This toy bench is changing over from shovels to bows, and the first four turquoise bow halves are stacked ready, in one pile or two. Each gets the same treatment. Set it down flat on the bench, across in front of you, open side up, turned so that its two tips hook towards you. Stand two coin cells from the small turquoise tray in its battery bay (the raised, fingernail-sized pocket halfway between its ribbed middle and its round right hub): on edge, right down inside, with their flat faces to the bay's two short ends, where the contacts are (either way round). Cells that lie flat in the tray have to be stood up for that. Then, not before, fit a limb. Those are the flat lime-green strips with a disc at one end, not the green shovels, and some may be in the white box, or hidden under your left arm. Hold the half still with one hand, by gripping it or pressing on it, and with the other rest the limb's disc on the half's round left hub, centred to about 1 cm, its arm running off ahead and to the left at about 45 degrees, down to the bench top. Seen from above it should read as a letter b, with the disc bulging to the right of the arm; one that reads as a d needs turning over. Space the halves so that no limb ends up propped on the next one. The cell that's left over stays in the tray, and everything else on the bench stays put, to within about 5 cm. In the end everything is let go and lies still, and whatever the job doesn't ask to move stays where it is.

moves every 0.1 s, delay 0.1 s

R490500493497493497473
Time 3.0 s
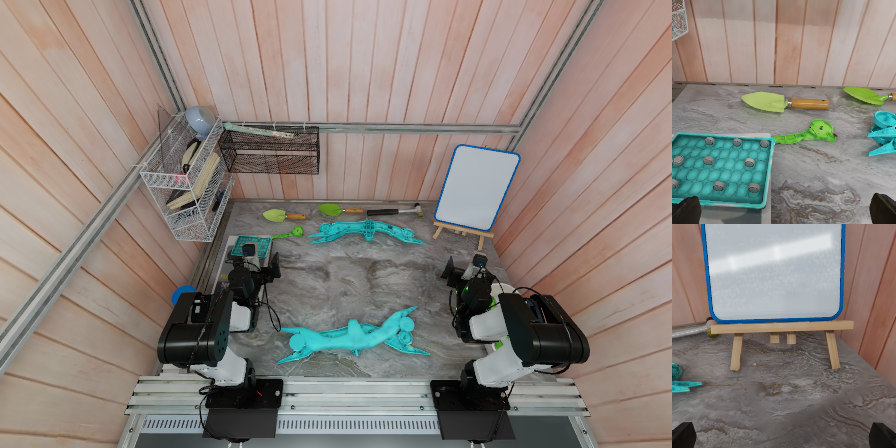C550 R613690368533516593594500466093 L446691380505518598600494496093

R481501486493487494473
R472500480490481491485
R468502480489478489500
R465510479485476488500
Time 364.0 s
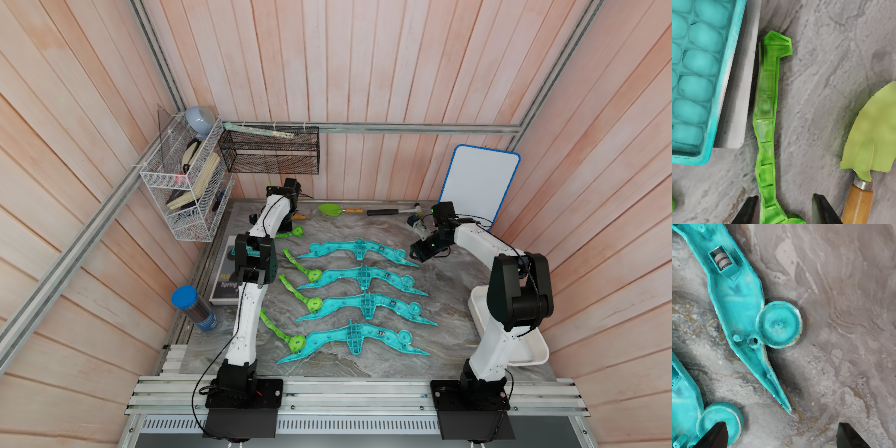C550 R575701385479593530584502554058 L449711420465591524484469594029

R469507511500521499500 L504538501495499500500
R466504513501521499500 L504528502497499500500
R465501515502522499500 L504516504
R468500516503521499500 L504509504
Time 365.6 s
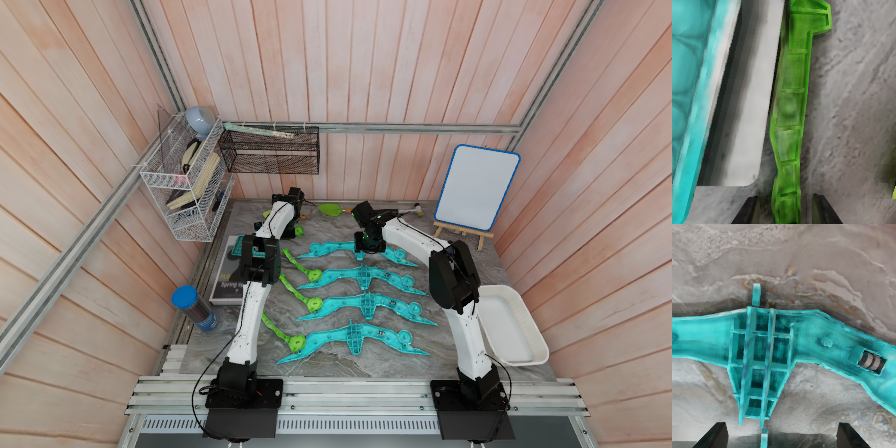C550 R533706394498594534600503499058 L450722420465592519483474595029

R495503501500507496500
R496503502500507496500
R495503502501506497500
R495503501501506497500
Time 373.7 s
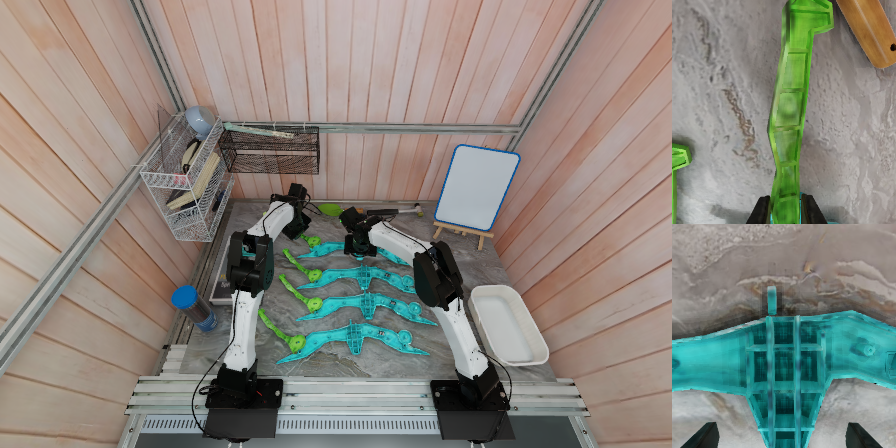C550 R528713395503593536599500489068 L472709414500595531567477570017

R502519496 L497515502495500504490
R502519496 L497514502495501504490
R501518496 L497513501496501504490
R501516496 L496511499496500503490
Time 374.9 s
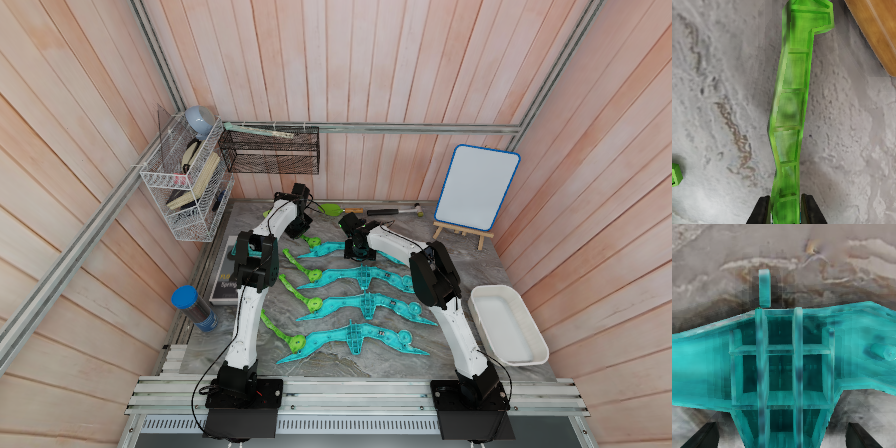C550 R529719394504594534599499490068 L471714415496596526569483571017

R499498500
R499498500
hold
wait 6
R500498501500500500487
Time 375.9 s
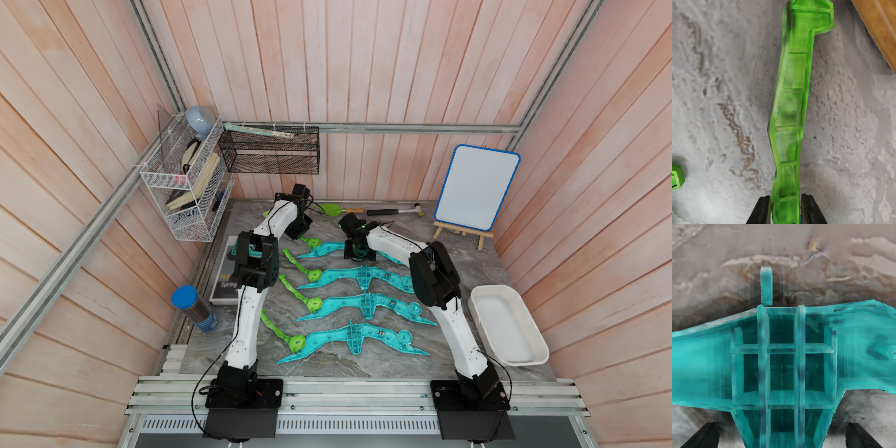C550 R529719394504594534600499490068 L471714415496596526569484571017

R500499500500500500487 L500499501
R500498500500500500493
L500500501
hold
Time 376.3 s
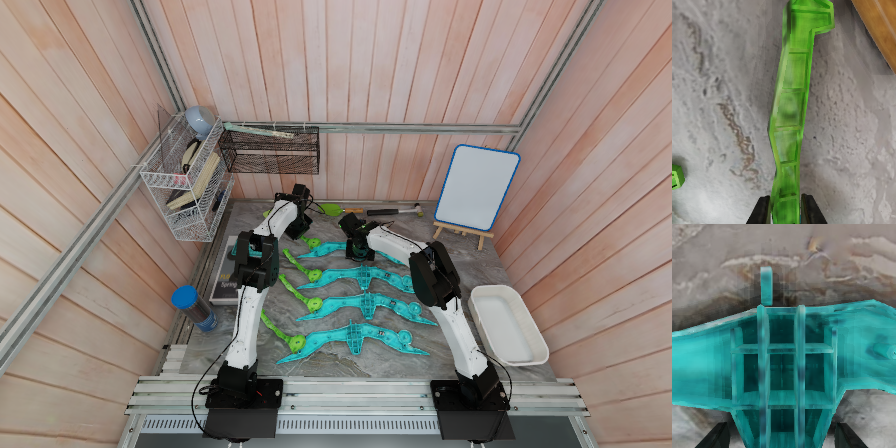C550 R529719394504594534600499490055 L471714415496596526569484571017

hold
R500499501500500500494 L500505501
R500498501500500500494 L500509501
R499498501 L500510500
R499498502501500501494 L499513499
R499499502501500501494 L499515498
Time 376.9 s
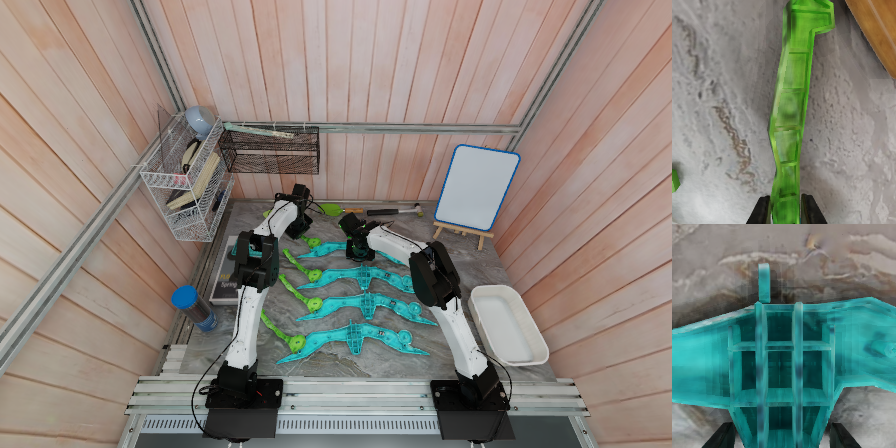C550 R529719394505594534600499490047 L471715416496596527569483571017

L500515499
L500514499
R499500501501500500494 L500513498
R500500501501500500494 L499514498
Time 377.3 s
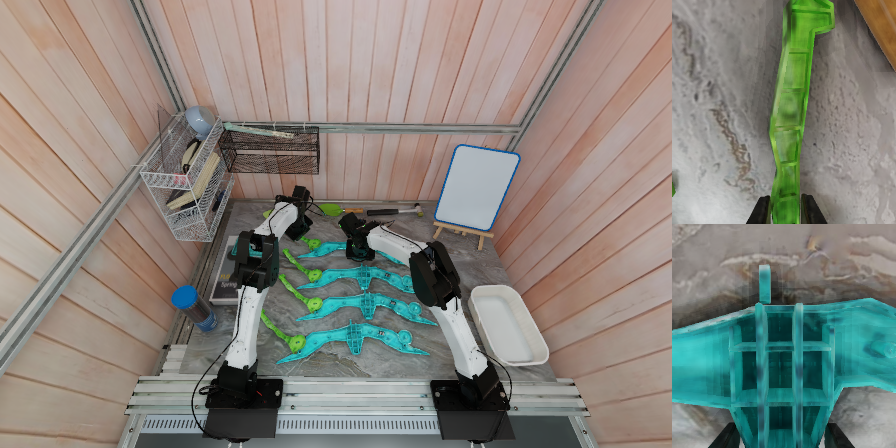C550 R529719394504594534600499490044 L471716416496596528569482571017

R500500501500501500495 L499513497
R500500501500501500505 L499512497
L499511497
L499510497
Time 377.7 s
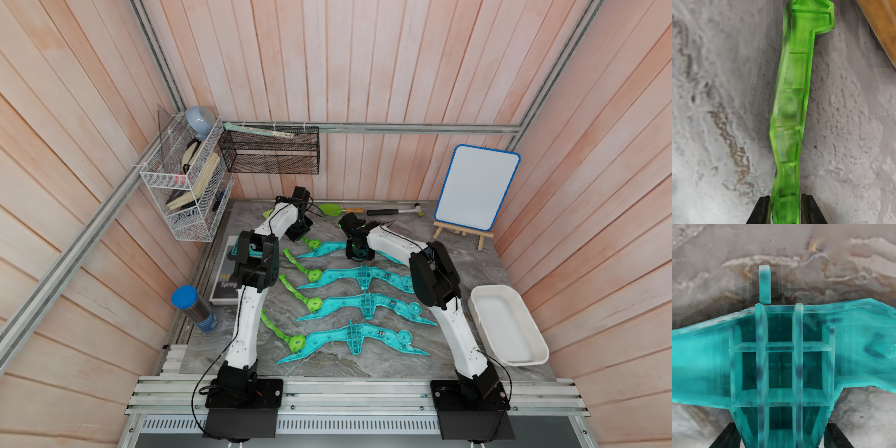C550 R529719394504594534600499490044 L471717416496596528569482571016

L499510497
L499510497
L499509497
L500508498
R501502499 L500506499
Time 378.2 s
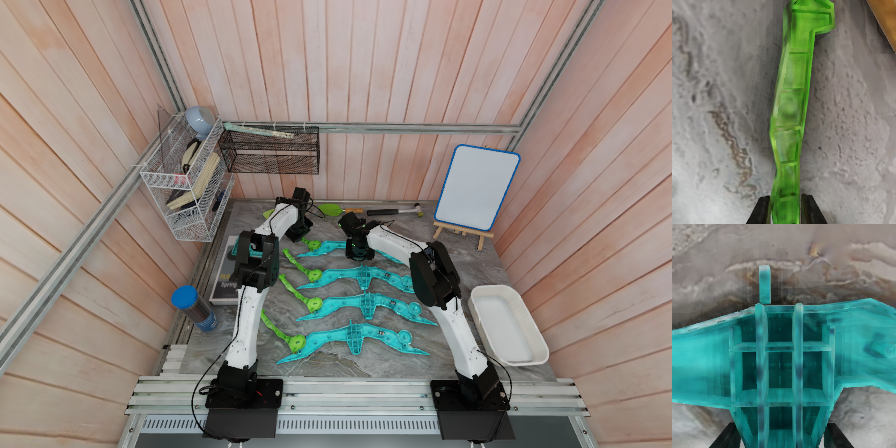C550 R528718395504594534600499490044 L471718416496596527569483571016

R501502499 L500504499
L500502499
hold
hold
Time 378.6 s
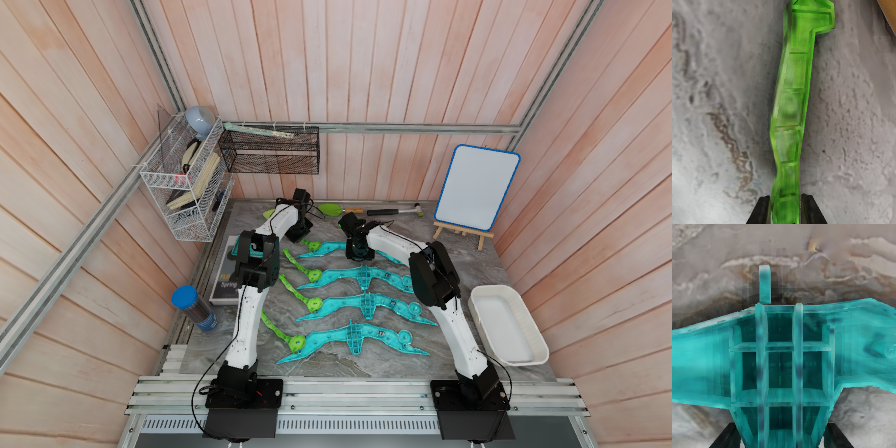C550 R529719395505594534599499490044 L471719416496596527569483571016

L500500499500500499514
L500500499500500499514
L500500499500500500512
L501497501
L501496502
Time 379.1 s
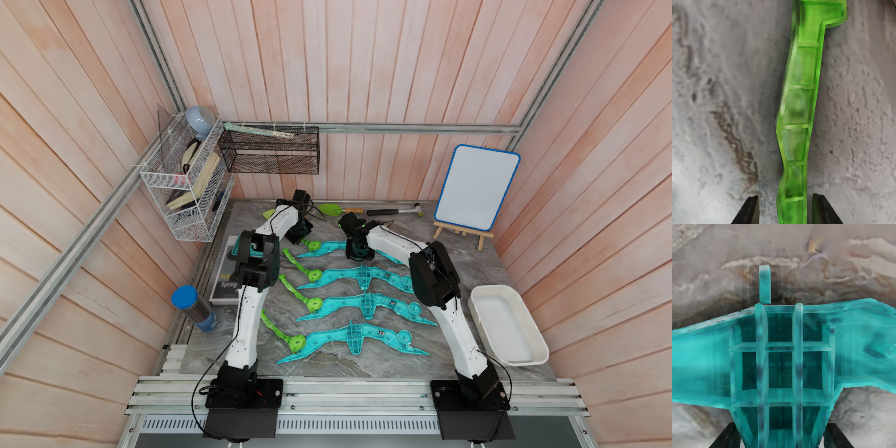C550 R529719395505594534599499490044 L471720415496596526569484571029

L500496502
L500495502
L500494502
L500487502
L501479501
R500500500500499500518 L501464502
R500500500500499500518 L500453501
R500500500500499500512 L500449499
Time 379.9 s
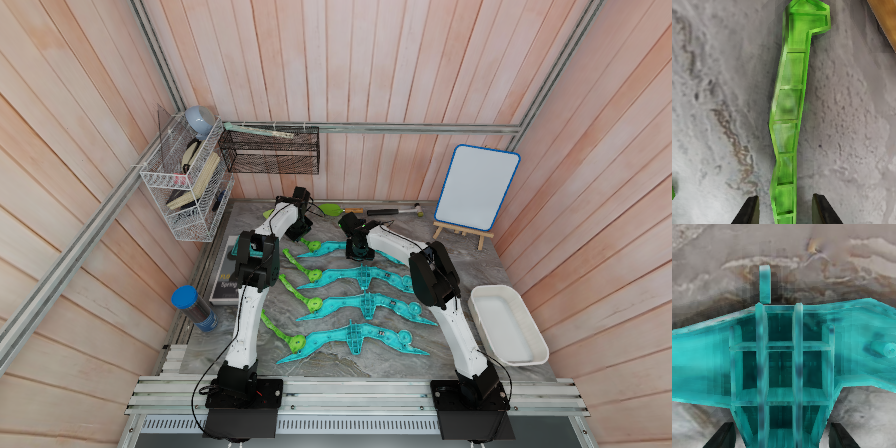C550 R529719395505594534599499490060 L471713417496596528569482571029

L492460482498503501500
L485473465495506503500
L482479457494508503500
L481470460498510503500
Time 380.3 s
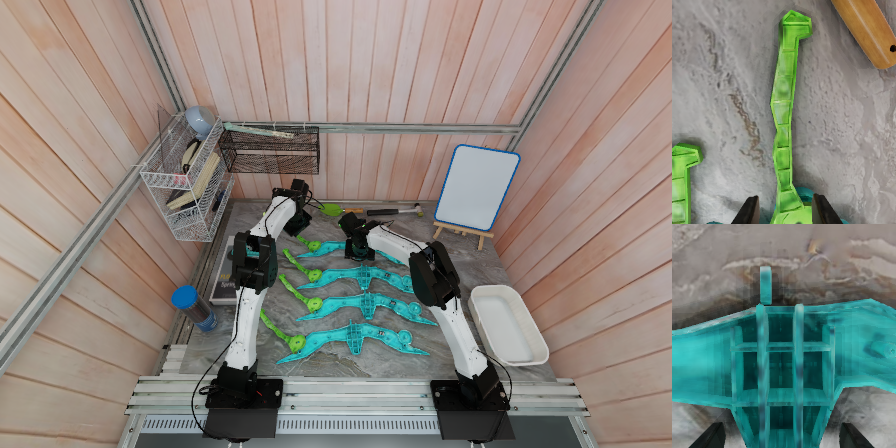C550 R529719395504594534599499490061 L470707409495597523572488568029

L478464466501510503500
L479466468502510503500
R501497498 L480469469502511503500
R501494497 L480472467501512503500
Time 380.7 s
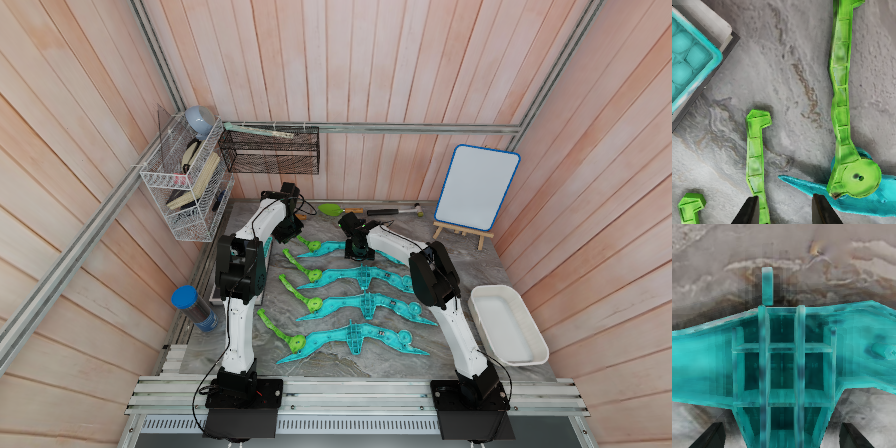C550 R529719395504594534600499490061 L463701399494598521578491562029

R501492496 L481474467501511503500
R501489495 L480473466501511503500
R501486494 L480472465501511503500
R501483494 L480474465500511503500
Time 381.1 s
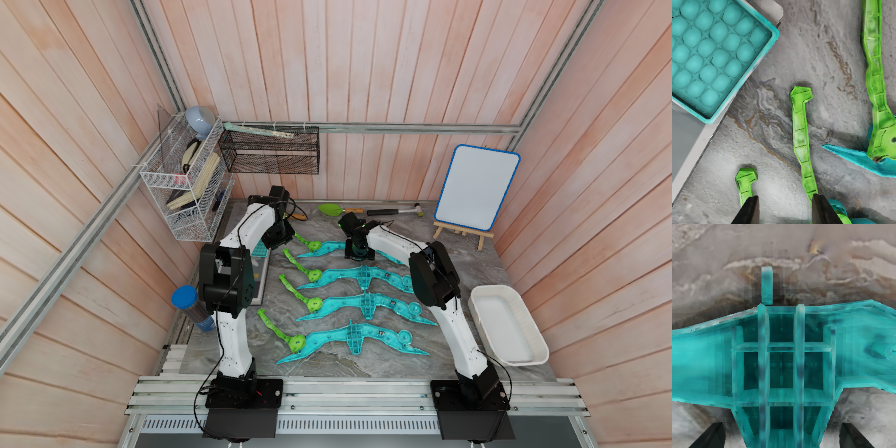C550 R529719394505594534600499490061 L456695387493598521585495552029

R500468494 L480475463499511503500
R499453496 L480476460498512503500
R498441498 L481478460498511503500
R509443491503497502500 L480477459498512503500
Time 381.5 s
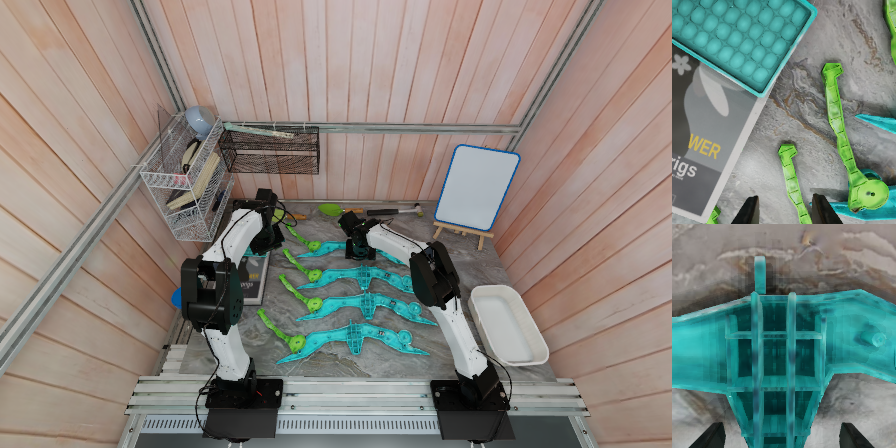C550 R529714394506595532600497491061 L450689377492598520590498543029

R524454480502494502500 L480478458497512503500
R534467473500491500500 L481479459497512503500
R534474475500489501500 L488485470498508502500
R533477480501489502500 L495491481498506501500
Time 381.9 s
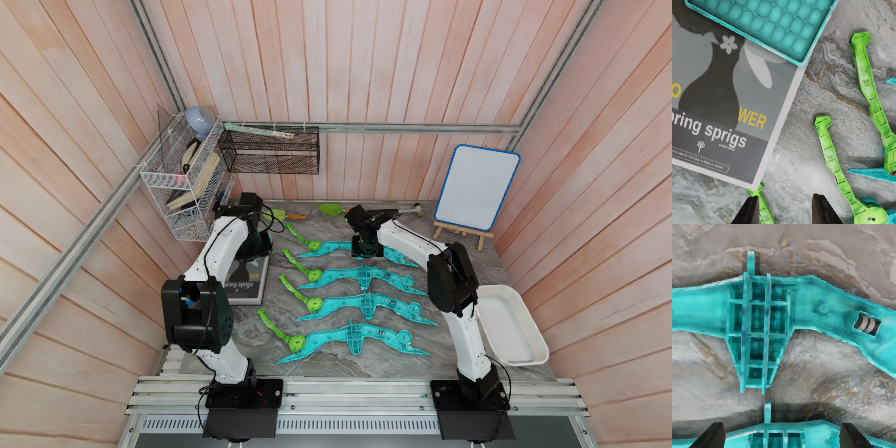C550 R536703386504595532600497498061 L443683367491598519594502534029

R532479481501489503500 L499496489499503501500
R530476480501488503500 L500497492
R529475479502487504500 L500497493
R529477479502487503500 L499495494
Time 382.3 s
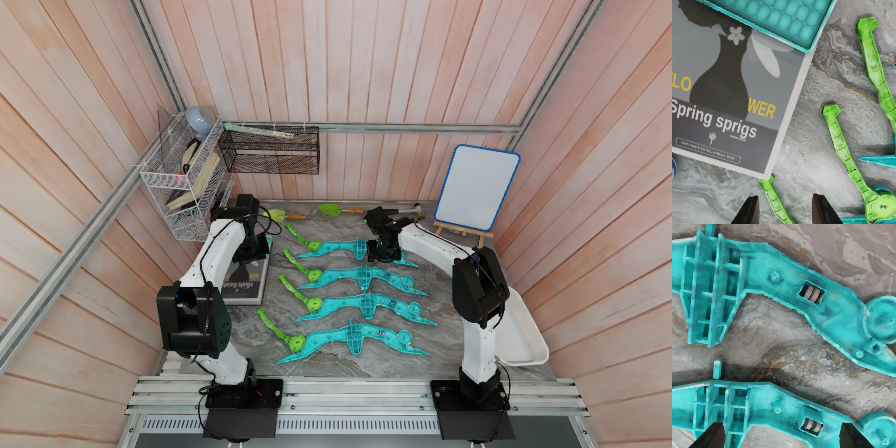C550 R548699379500595531600497508061 L443683365491598518595503532029

R530479477501486503500 L499496495
R531480477501486503500 L500496496
R530481477500487502500 L500498498
R530481475500486502500
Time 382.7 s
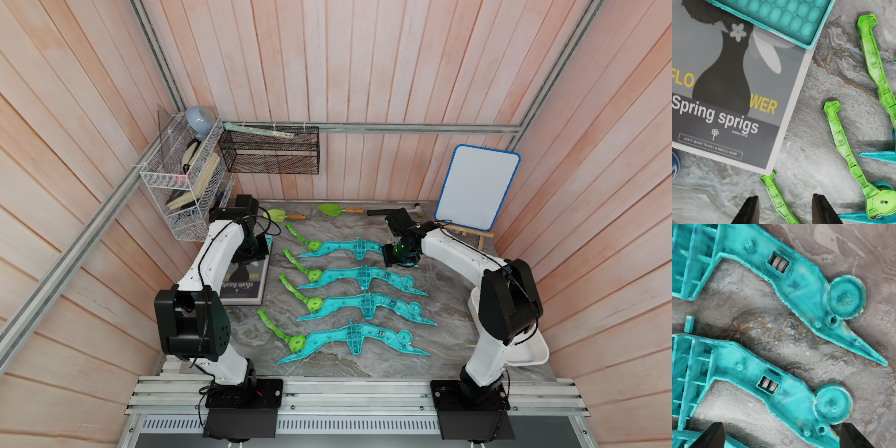C550 R559694372496595531598498519061 L443682364491598519595502532029

R530482474500486502500
R530485470499486502500
R531485469498486501500
R530486469498485501500
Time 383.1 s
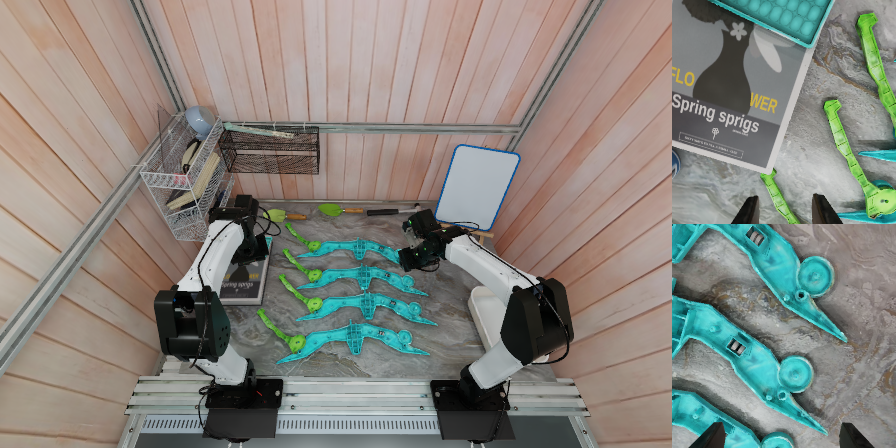C550 R569688366492594532596498529061 L443682364491598519595503532029

R528488470498486501500
R519492475497488502500
R514494477497489502500
R511495479497490502500
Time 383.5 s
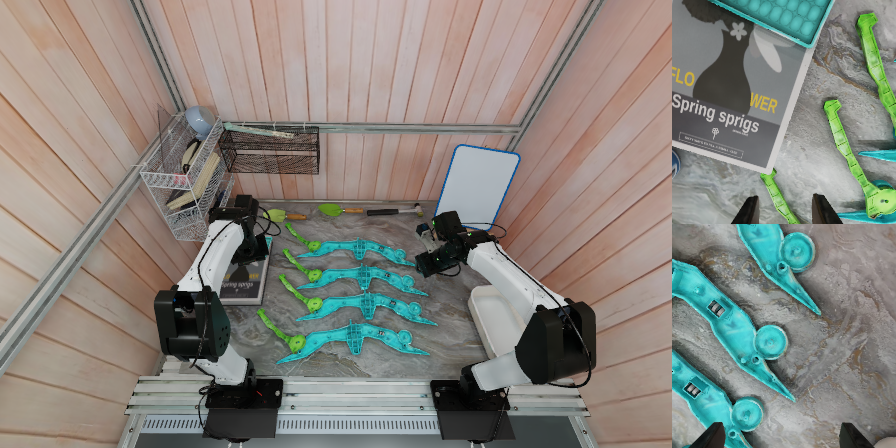C550 R578684360490594531592497538061 L443682364491598519595503532029

R512495478497492502500
R510495480498493502500
R508496482498494502500
R506497483498494503500
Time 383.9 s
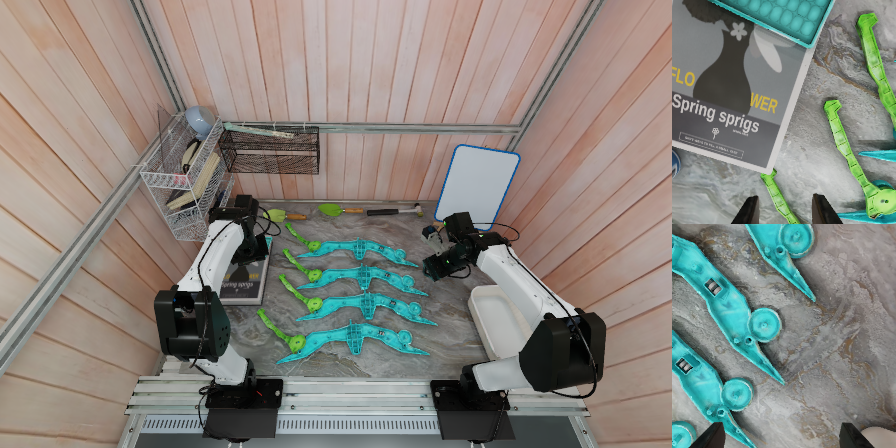C550 R582683357489595530590497543061 L443682364491598519595503532029

R505498484498495503500
R504497485498495503500
R503497485498496503500
R503497486498496503500
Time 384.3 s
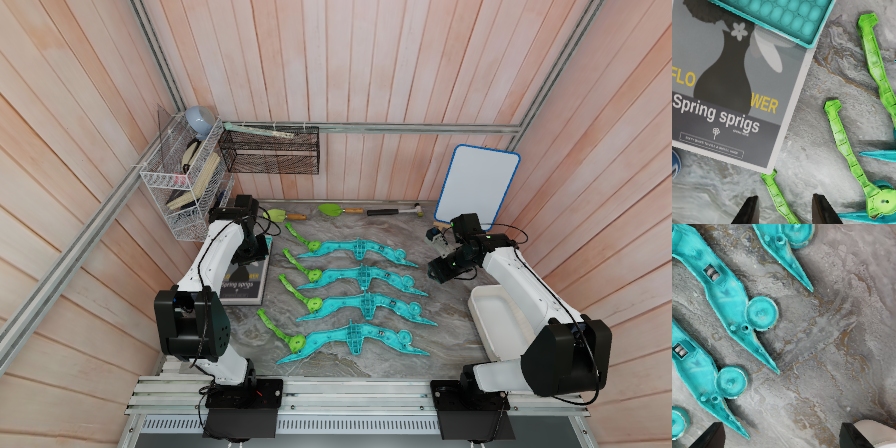C550 R585682355488595529588497547061 L443682364491598519595503532029

R501498488498497503500
R499498489498498503500
R497499490499499503500
R496499491499499503500
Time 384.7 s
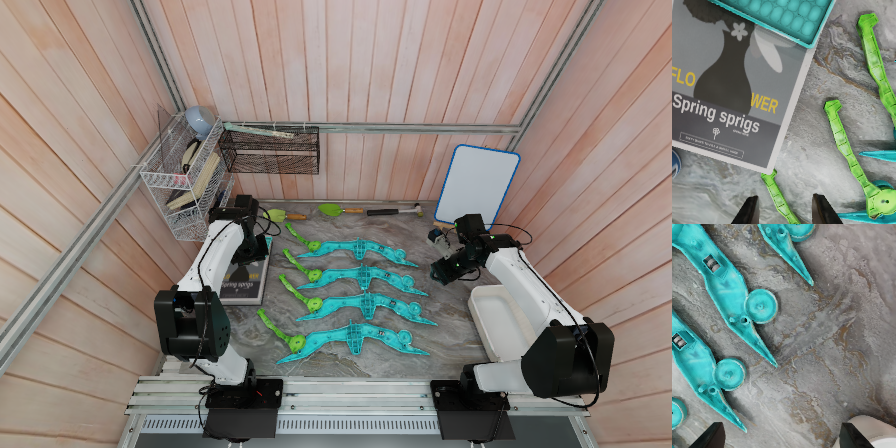C550 R586682354487595528588498548061 L443682364491598519595503532029

R496498492499499503500
R497499492499499503500
R497499493
R498500495
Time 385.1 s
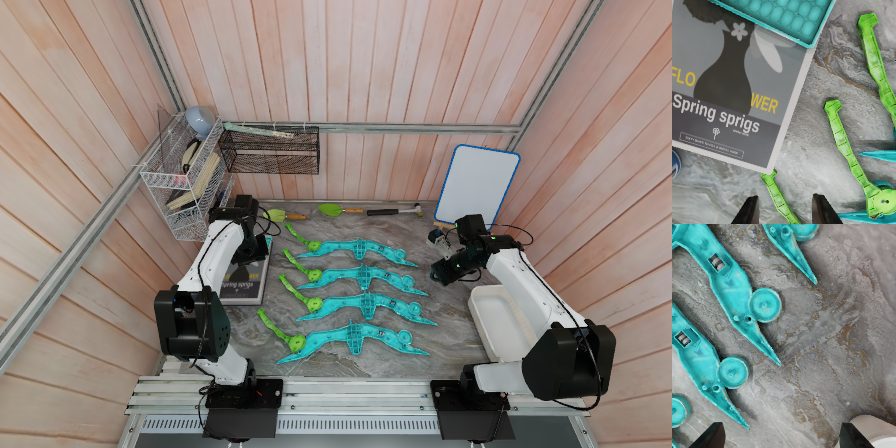C550 R585682353486595528587499549061 L443682364491598519595503532029

R499500497
hold
hold
hold
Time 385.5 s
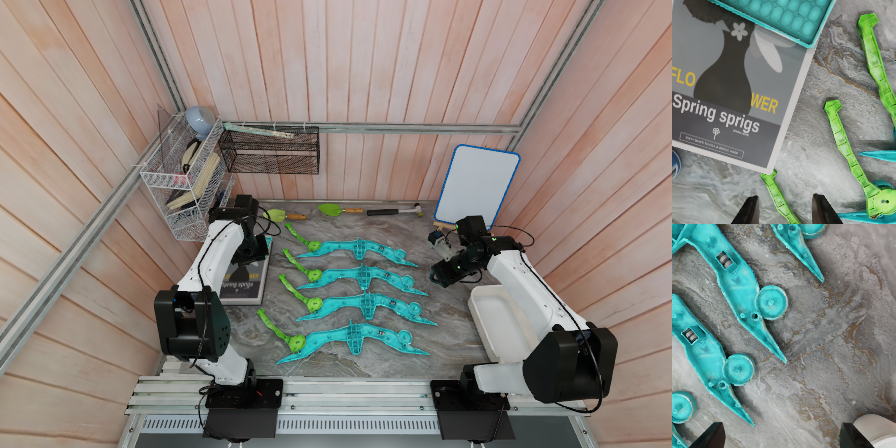C550 R585682352484595527587500549061 L443682364491598519595503532029

hold
hold
hold
hold
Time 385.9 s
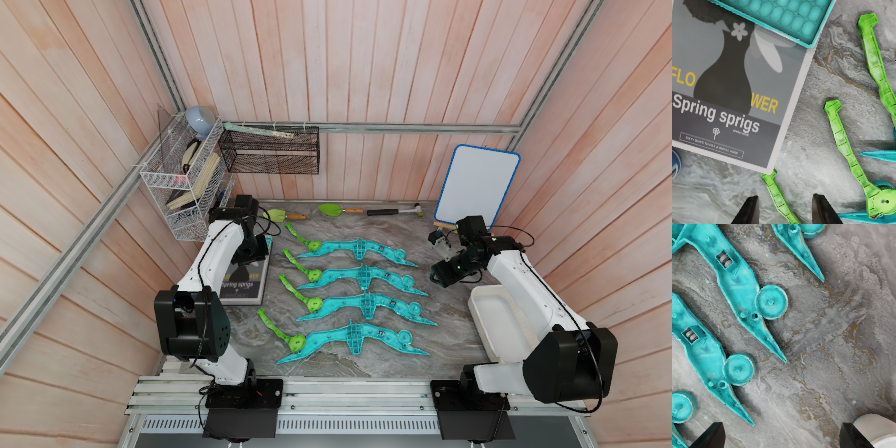C550 R585682352484595527587500549061 L443682364491598519595503532029

hold
hold
hold
hold
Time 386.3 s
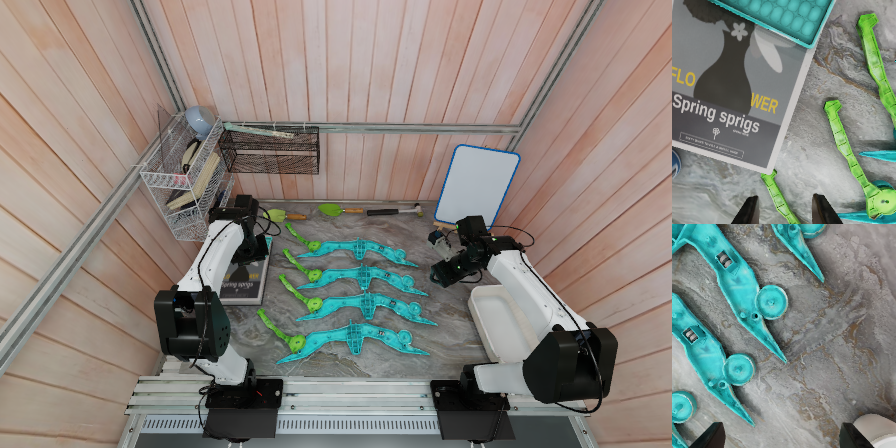C550 R585682352484595527587500549061 L443682364491598519595503532029

hold
hold
hold
hold
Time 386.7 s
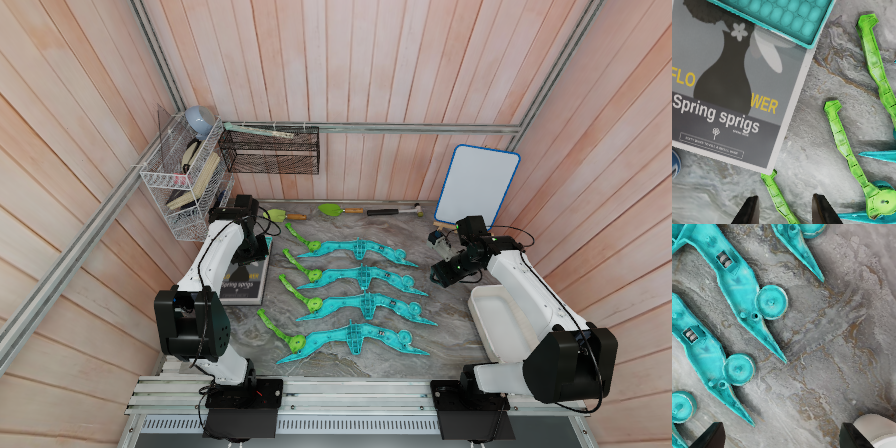C550 R585682352484595527587500549061 L443682364491598519595503532029

done
